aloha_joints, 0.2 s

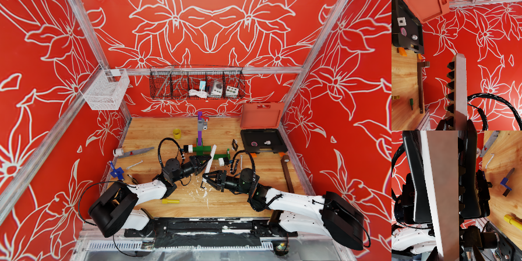R joints 55 67 22 40 -20 85, 166 23 205, 28 96 -8, 4 -10 -99, 28. L joints -39 78 24 56 24 -85, 252 5 216, 44 -90 3, -10 -1 100, 21. Camera -138 59 881, 65 1 -76, 0 -100 -1
[-0.679, 1.363, 0.416, 0.985, 0.425, -1.483, 0.22, 0.957, 1.161, 0.378, 0.692, -0.344, 1.475, 0.30]

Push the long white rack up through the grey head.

[-0.680, 1.363, 0.416, 0.996, 0.424, -1.489, 0.00, 0.964, 1.200, 0.419, 0.688, -0.311, 1.459, 0.30]
